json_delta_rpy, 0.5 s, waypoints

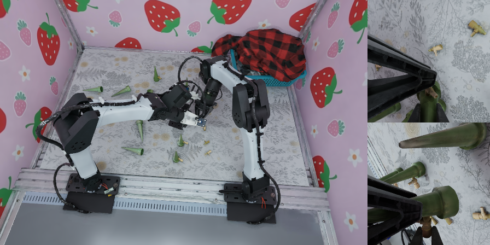R 270 -93 94, -56 30 -77, 64 -43 -63, 9. L 270 -52 97, 31 -47 -82, -85 25 -46, 16. Camera -186 -38 876, 49 1 -87, 6 -100 2

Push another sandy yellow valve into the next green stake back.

{"right": {"position": {"x": 4.7, "y": -7.4, "z": 10.7}, "rotation": {"roll": 1.4, "pitch": -3.1, "yaw": 0.2}, "grip": 0.24}, "left": {"position": {"x": -0.2, "y": 0.3, "z": -0.1}, "rotation": {"roll": -0.1, "pitch": 0.0, "yaw": 0.4}, "grip": 0.00}}
